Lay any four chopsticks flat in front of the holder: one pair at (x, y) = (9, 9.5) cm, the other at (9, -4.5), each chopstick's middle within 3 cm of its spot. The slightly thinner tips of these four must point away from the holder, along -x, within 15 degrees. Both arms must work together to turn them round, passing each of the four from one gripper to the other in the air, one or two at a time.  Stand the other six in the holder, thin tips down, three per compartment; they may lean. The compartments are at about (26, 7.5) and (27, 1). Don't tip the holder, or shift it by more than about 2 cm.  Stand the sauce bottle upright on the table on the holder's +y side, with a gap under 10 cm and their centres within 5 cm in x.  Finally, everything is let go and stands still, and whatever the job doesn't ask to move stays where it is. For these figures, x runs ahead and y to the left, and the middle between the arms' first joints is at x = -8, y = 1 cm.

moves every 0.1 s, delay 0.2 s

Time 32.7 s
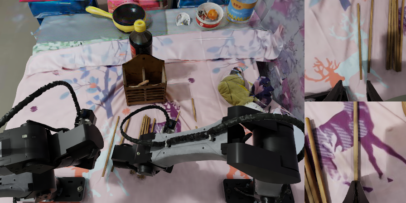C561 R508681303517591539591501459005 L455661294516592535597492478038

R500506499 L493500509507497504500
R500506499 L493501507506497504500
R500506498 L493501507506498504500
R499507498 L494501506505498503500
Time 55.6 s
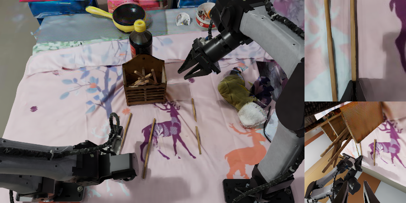C561 R520636344431568478572565476026 L470683294511590542597501474006

R499521476538465490500 L499492499498502501495
R498521477538466490500 L500483500497504501495
R498520479539466491500 L505472505495514499495
R497519481539466491500 L511465511493523497495
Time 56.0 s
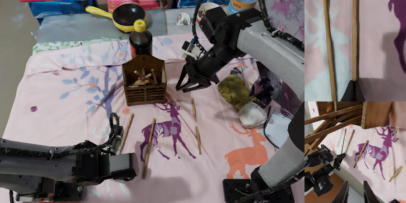C561 R517640334443580481576560525026 L469682294512590541596500473006

R496520483539466491500 L515467515492532497495
R495520484538466491500 L517471513491540497495
R495520484538467490500 L519477511490546497495
R494519486538467491500 L522478510490549495495
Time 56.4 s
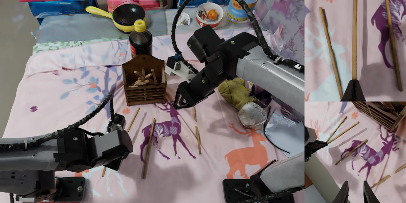C561 R514645324453588491561540568026 L472672299523592531589492456006

R494517487539467491500 L524479509490551493495
R493516489539468492500 L525481508489552491495
R493514491538470493500 L524482507489553489495
R493512494536472494500 L523481507488552487495
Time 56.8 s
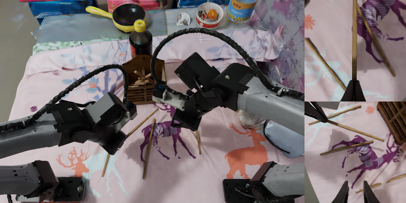C561 R511651313460592504531509595026 L476666305534594508565483426006

R495507500530480495500 L520482505489550485495
R496503504524486497500 L518482504489547484495
R497500509517494499500 L512485499490537486495
R499499509511498499500 L509487496492529489495
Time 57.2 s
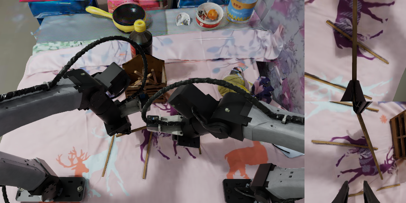C561 R509654308461590519503481598026 L481662311541589478521468408006

R500500508507500500500 L505490493494518491495
R500500506505501500500 L503492493495511494495
R500501505504501500500 L503494495496505495495
R501501504504502499500 L503495498496503496495
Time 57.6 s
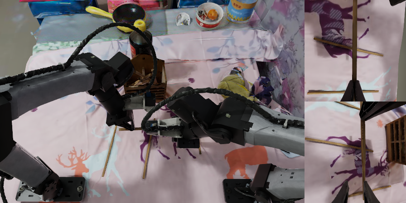C561 R509654309461589523501476597026 L482661310541586468502464407006

R501501503503501499500 L504495500496501496495
L504495500496501497495
L504496501497500497495
L503498500
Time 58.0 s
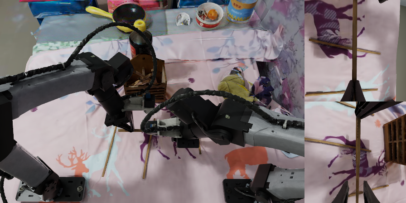C561 R509654309462589525501473596026 L482660310541584466500462407006

hold
hold
hold
hold
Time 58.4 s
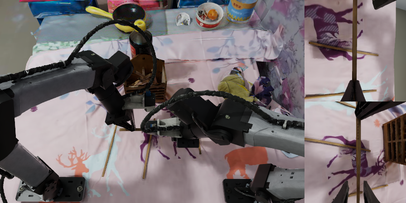C561 R509654310462589526501473596026 L483659310543583464499461408006

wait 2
R496509503
R492517507
R490523510
R489525512
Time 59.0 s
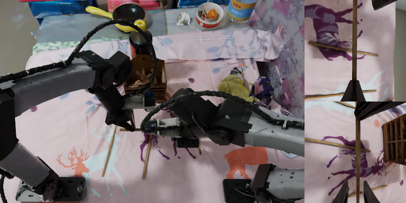C561 R508655310461588526501472596026 L483659310543583464499460408006

R490519510
R491513509
R493508507
R496506505
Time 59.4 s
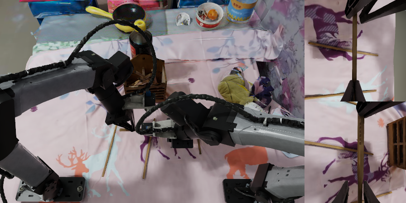C561 R506661312462589526500472596026 L483659310543583464499460408006

R498506503499500500486
R500506502499500500486
R500507502498500499480
R501507501498500499488
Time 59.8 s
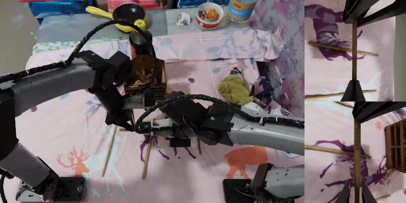C561 R504661313460588527501471596012 L483659310543583464499460408006

R500506500498500499494
R501506499498500499494
R501505499498500499494 L501499500501501500522
R502504498 L501499499500501500522
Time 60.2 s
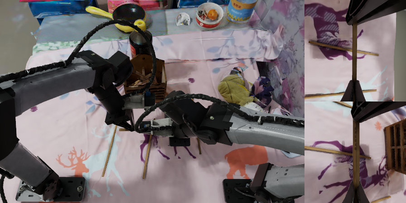C561 R504662313460588527501471596006 L483660310543583464500460408006

R502503498 L502498499500501499517
R501500498 L501498500
hold
hold
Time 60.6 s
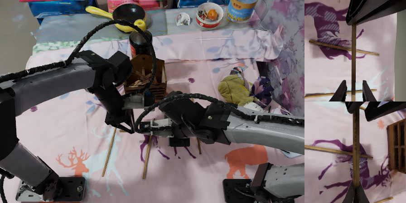C561 R504663313461589525500473596006 L482660310542583464500461408026

L499493502
L496488504
R501499499500505501494 L491480507
R502500499499510501494 L485475508
R504503498497522503494 L482477503501492503500
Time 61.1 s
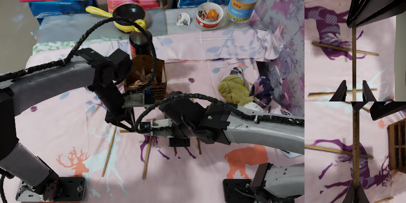C561 R505664313462589525502474597006 L482656313544583466499462407026

R505505497496532504494 L480482496503485506500
R507507496495540506494 L479492485505475509500
R508507499495546507494 L478502481507467512500
R509508501495549507494 L479513480508461513500
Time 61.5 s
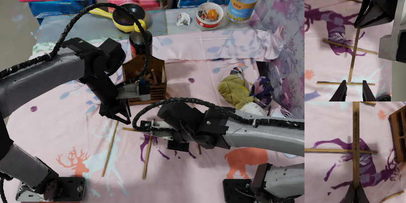C561 R506666311466590527522479595006 L479650313546585473509465407026

R510509501495551507494 L482518483509458513500
R511512500495552506494 L483520488510456511500
R512512499496552506494 L483520492511454510500
R511510500497552507494 L483520494511454509500
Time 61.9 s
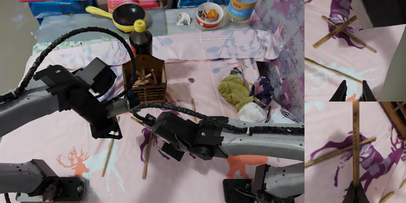C561 R510671308477591534567489574006 L472654300539592494545475414026

R509507500498552508494 L482519495511453508500
R506506501499550508494 L481519496512454506500
R506507501500547507494 L480520496513454505500
R505508502501541506494 L480520498514455504500
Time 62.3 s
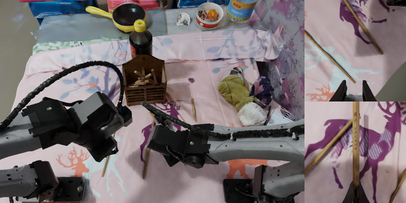C561 R513675306489593536591495541006 L469660293530595510570485430026

R505509502502535504495 L480520499515456504500
R503508504503526503494 L480522502515458503500
R501508505504518502494 L479524503516461503500
R500503507505510501495 L482523508514468501500
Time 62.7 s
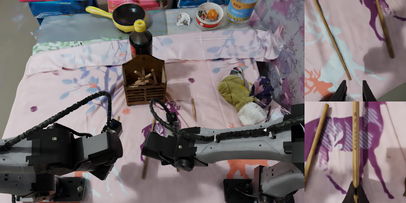C561 R516680305498594535600500505006 L465668286516595528591497458026

R499499507506506500494 L487520512513475499500
R498497507506503499494 L493511514511482497500
R499497507506502499494 L496505513510489497500
R499497507505501498495 L498500512508493498500
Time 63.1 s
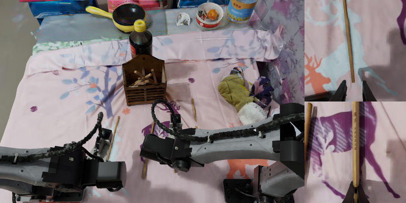C561 R516681305499594535600502499006 L462674286506593535597502477026

R499497507505500498494 L496500511508496499500
R498497506505500499495 L495500511507497500500
R499497504504500499494 L495500510507497500500
R499498503 L495500509506498501500
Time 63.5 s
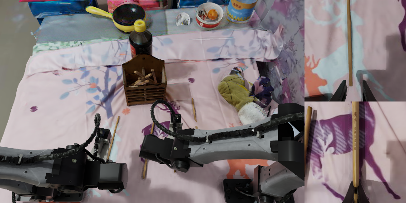C561 R516681306500593538600501498006 L463674287508592538598500480026

R499499502 L497500507505499500500
L498499504
L499500502
hold
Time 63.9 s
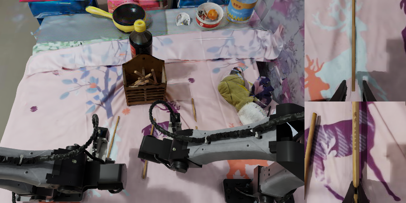C561 R515680307500592540600501498006 L461674289506590542598502482026

hold
hold
hold
R501500499499500500514 L500509498
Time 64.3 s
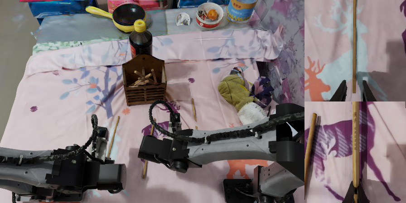C561 R515680307500592540600501498006 L461674289507590543598501482026

R501500499499500500511 L500519498499501500500
R501493500499496499509 L500523498
R500486500500493499500 L502522499
R498478501501482498500 L506515499
R496470503503472498500 L507512499
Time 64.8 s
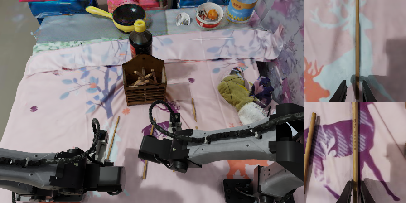C561 R516680306501592540600499500017 L459680289505590543598503482026

R495468505504463497509 L505509498499501499494
R497472505504459494509 L504509499499501499494
R499479504504456492505 L502506499499501500476
R500483502504455491500 L500506498499501501479
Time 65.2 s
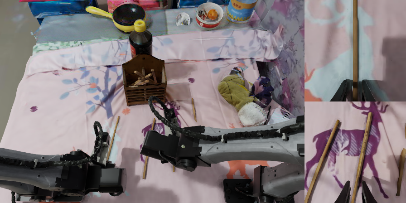C561 R513670308490590543596497527025 L461683289507590543598501482021

R498483501505453491500 L499504497498500502493
R494481501505453493500 L498501497497500502495
R492481500506452494500 L499492497497502501495
R491481499506452495500 L500484498496504501495
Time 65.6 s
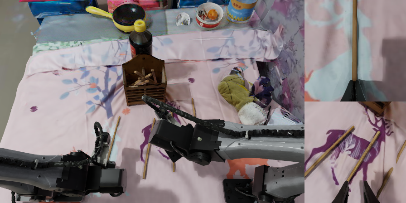C561 R513664310482590540573485566025 L461683289508589544598501481006

R490481498506451496500 L507473502494512499495
R490480498506451496500 L513466507492520498495
R489480498506453497500 L516468511491528499495
R488478497506454499500 L519473510491535500495
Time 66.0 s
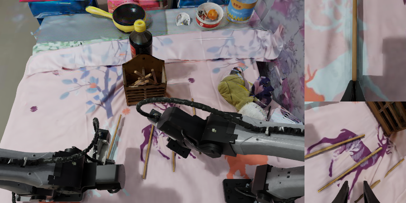C561 R512660311474590535544478587025 L463676291514590541597496476006

R487479496505463501500 L522479509490540500495
R488481495504470502500 L526481509490544498495
R489486494503479503500 L531481510489546495495
R491489495501487504500 L535482510489549492495
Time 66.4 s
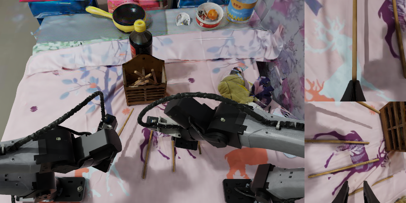C561 R511657311468590528509473596025 L466669298523594526586493449006

R492490496500492505500 L537481511489550488495
R492490496500494506500 L537480511489551485495
R492489497500496506500 L537480511489551483495
R492489497500496506500 L535480510489551482495
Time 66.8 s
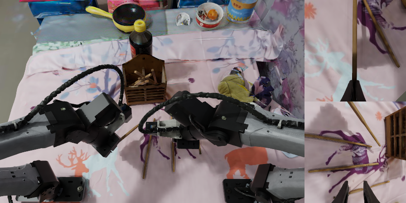C561 R511657310467591527502473596025 L472666304533594503560482422006

R493490498500497506500 L532481509489548482495
R494493500500498505500 L528482507489545482495
R495496501500499503500 L521484502490536484495
R496498501 L515486498491528486495
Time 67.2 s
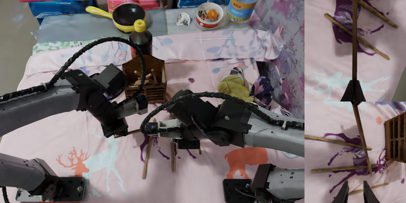C561 R510654309463589525501473596025 L479663310538590481526469408006

R497499501 L509488493493518489495
L507490493494511491495
L507491494495505492495
L508492497495503493495
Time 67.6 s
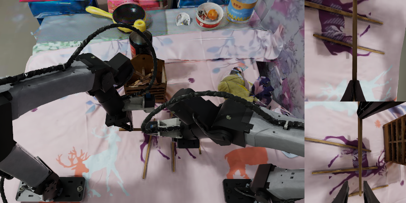C561 R509654309461589525501473596025 L481661310538587468503465407006

L508492499496501493495
L508493499496501494495
L507494499496500495495
L506495499497500496495
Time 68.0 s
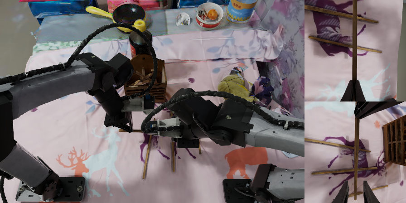C561 R509654309461588525501473596025 L482660310540585466500463407006

L503497499498500497495
hold
hold
hold
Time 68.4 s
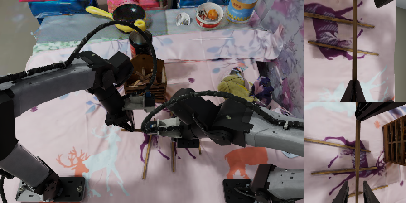C561 R509654309461589525501473596025 L483659310543583464499461408006

hold
hold
R497509504
R493518508
R491523509
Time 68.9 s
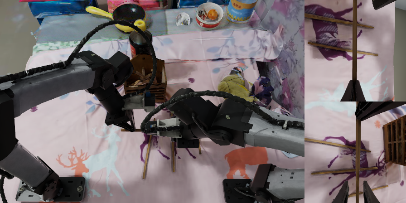C561 R508654309461589525501473596025 L483659310543583464499461408006

R492525509
R495521506
R497517504
R499512501
